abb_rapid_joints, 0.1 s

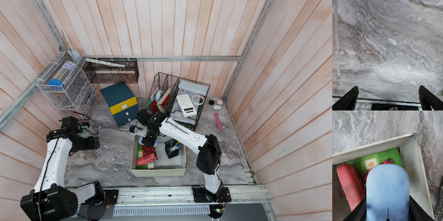R joints 52 110 105 -68 -5 -22, 249 41 168, 10 29 -95, 96 -27 2, 56. L joints 17 67 63 -71 3 11, 222 360 162, 26 2 -97, 8 -100 0, 88. Camera -120 -55 886, 63 -1 -77, -2 -100 0
T_ROB_R: MoveAbsJ [52.4,109.7,104.8,-68.2,-5.1,-21.6], vmax, fine, tool0;
T_ROB_R: g_MoveTo 56.4;
T_ROB_L: MoveAbsJ [16.5,66.7,62.6,-70.8,3.5,10.5], vmax, fine, tool0;
T_ROB_L: g_MoveTo 88.2;

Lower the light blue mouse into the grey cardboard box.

T_ROB_R: MoveAbsJ [52.5,109.7,105.2,-66.8,-6.0,-21.8], vmax, fine, tool0;
T_ROB_R: g_MoveTo 15.7;
T_ROB_L: g_MoveTo 87.6;
